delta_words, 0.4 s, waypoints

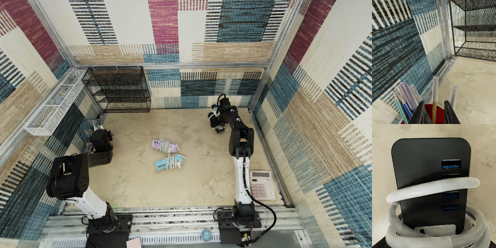R 208 859 700, -15 92 36, 93 1 36, 71. L -515 730 545, -59 21 78, 81 23 55, 25. Camera 890, -1 78 63, 100 1 0

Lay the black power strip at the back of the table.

R right 2 near 7 tipnear 2 cw 1 tipright 1 open 21 L left 15 down 1 away 24 cw 2 tipleft 2 close 1
